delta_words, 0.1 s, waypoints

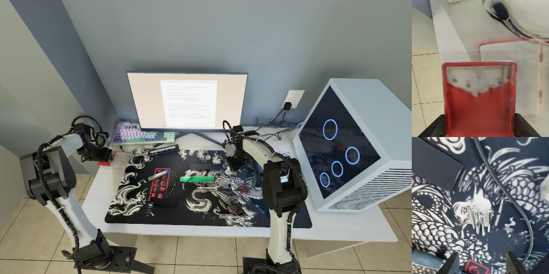R 154 776 449, -4 100 5, 85 0 53, 44. L -503 792 507, 5 96 26, 99 -2 -12, 63. Camera 837, 1 77 64, 100 -1 0

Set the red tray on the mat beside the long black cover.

R right 0 cw 1 L right 122 up 34 near 13 tipaway 1 ccw 1 tipleft 1 close 6
